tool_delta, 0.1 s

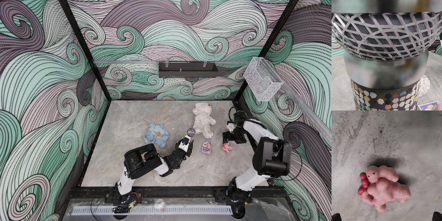R 430 808 411, 2 100 2, 100 -2 -1, 88. L 151 753 399, 55 1 84, 84 0 -55, 40. Camera 881, 0 76 64, 100 0 0

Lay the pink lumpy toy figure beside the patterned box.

R494498476501499499501 L499500500500499500493
